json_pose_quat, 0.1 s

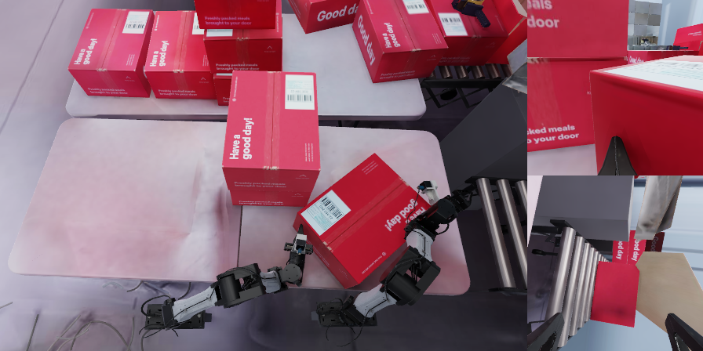R 362 -705 217, 48 -86 -17, 10 -14 98, 95. L 294 -150 119, 98 -17 10, -18 -98 1, 0. Camera -17 0 1248, 42 -1 -91, -1 -100 1
{"right": {"position": [0.362, -0.705, 0.217], "rotation": [0.624, 0.740, 0.199, 0.156], "gripper": 0.095}, "left": {"position": [0.294, -0.150, 0.119], "rotation": [0.067, 0.669, -0.057, 0.738], "gripper": 0.000}}

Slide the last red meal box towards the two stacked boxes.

{"right": {"position": [0.333, -0.698, 0.197], "rotation": [0.600, 0.768, 0.201, 0.101], "gripper": 0.094}, "left": {"position": [0.308, -0.156, 0.110], "rotation": [0.075, 0.668, -0.093, 0.735]}}
